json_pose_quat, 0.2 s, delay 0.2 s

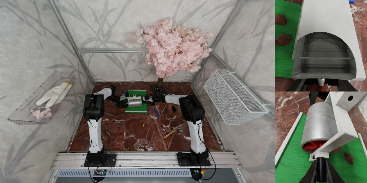R 438 -1 56, 9 87 -49, 94 8 32, 15. L 423 163 38, -4 -71 -70, -98 -9 15, 54. Camera -54 58 797, 64 0 -77, -1 -100 0
{"right": {"position": [0.438, -0.001, 0.056], "rotation": [0.260, -0.523, -0.688, -0.431], "gripper": 0.015}, "left": {"position": [0.423, 0.163, 0.038], "rotation": [0.307, 0.702, -0.599, 0.232], "gripper": 0.054}}

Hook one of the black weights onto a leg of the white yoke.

{"right": {"position": [0.440, -0.001, 0.056], "rotation": [0.256, -0.523, -0.688, -0.433], "gripper": 0.000}, "left": {"position": [0.424, 0.171, 0.047], "rotation": [0.302, 0.700, -0.601, 0.238], "gripper": 0.068}}
